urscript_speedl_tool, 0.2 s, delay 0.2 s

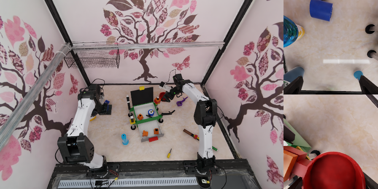R 180 768 620, -53 82 22, 49 8 87, 86. L -267 693 419, -2 98 20, 100 1 3, 94. Camera 888, -1 77 64, 100 1 0

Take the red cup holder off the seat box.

speedl(in_tool([0.013, 0.001, -0.022, -0.14, -0.12, -0.08]), a=5) # right
rq_move(133) # right
speedl(in_tool([0.000, 0.000, 0.000, 0.00, 0.00, 0.00]), a=5) # left
rq_move(1) # left
